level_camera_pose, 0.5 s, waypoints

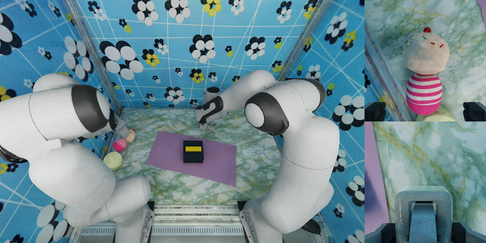R 157 791 635, -2 100 0, 41 1 91, 53. L -398 742 512, 0 100 0, 88 0 -47, 78. Camera 881, -1 77 63, 100 1 0
R539698409498600500541501591053 L401685378500600500588500453078

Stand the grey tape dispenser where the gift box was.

R502698427500600499589500546046 L400685378500600500588500453078
